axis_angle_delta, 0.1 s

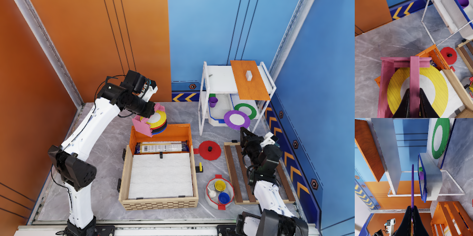R 349 -328 244, 98 20 -1, -1 2 -100, 3. L 418 63 289, 44 -34 -83, -49 -87 10, 14. Camera -140 -52 891, 65 0 -76, -1 -100 -1

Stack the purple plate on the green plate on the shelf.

right position: 0.8 -3.6 2.3; rotation: -0.14 -0.55 -0.82 11.0; gripper: 0.0
left position: -0.1 0.0 0.2; rotation: -0.60 -0.57 0.56 0.4; gripper: 0.0
